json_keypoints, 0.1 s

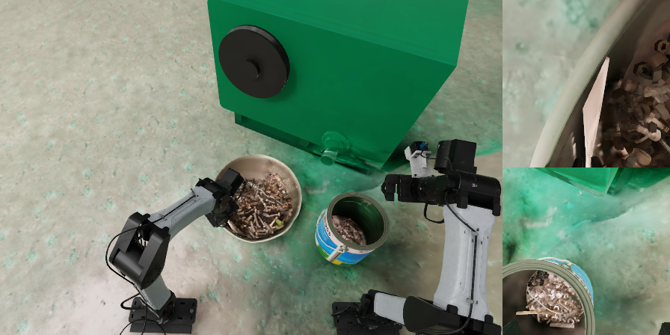R 281 -358 316, 48 1 -88, -2 -100 -2, 95. L 290 142 72, 13 -3 -99, 62 -77 11, 7. Camera -81 43 974, 54 1 -84, 2 -100 0
{"right": {"points": [223.3, -358.6, 421.9, 281.6, -300.5, 317.4, 279.7, -415.1, 315.5]}, "left": {"points": [273.9, 145.2, 190.5, 298.5, 131.5, 73.0, 281.6, 152.5, 70.2]}}

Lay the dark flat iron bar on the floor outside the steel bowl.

{"right": {"points": [223.3, -358.6, 421.9, 281.6, -300.5, 317.4, 279.6, -415.1, 315.5]}, "left": {"points": [268.9, 168.6, 246.6, 292.2, 144.2, 131.0, 280.6, 160.0, 127.1]}}
